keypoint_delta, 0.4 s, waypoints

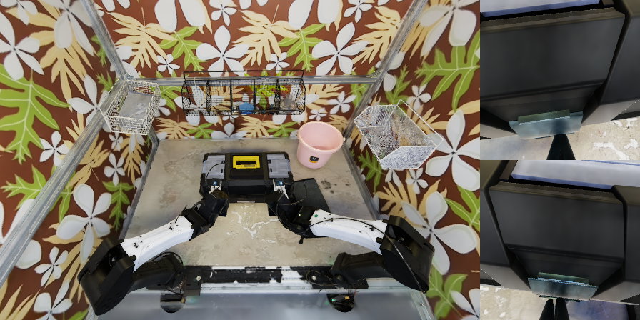R 140 758 393, -7 64 77, 99 -3 12, 0. L -105 761 391, 10 66 75, 99 1 -14, 0. Camera 874, -1 78 62, 100 2 0

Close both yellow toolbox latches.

R499493505503492507503493506 L501494507486488513486488510
